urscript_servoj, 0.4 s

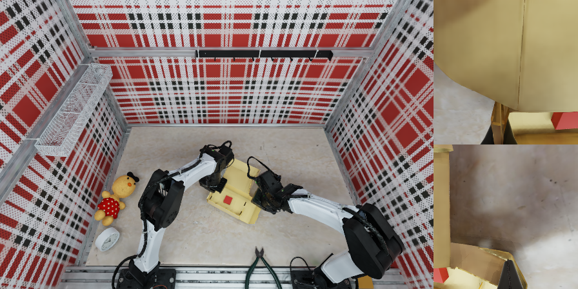R joints 36 90 50 -28 4 63, 277 -117 55, 34 17 -93, -42 -86 -31, 0. L joints -36 121 95 -65 -2 -8, 328 80 56, 0 3 -100, -46 -89 -3, 4. Camera -96 57 911, 62 1 -78, 1 -100 0
servoj([0.6245, 1.5785, 0.8691, -0.4832, 0.0675, 1.0966]) # right
rq_move(255) # right
servoj([-0.6200, 2.1047, 1.6510, -1.1277, -0.0292, -0.1416]) # left
rq_move(244) # left

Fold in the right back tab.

servoj([0.8045, 1.6211, 0.8942, -0.4498, 0.1407, 1.2641]) # right
servoj([-0.6190, 2.1075, 1.6555, -1.1311, -0.0220, -0.1353]) # left
rq_move(255) # left
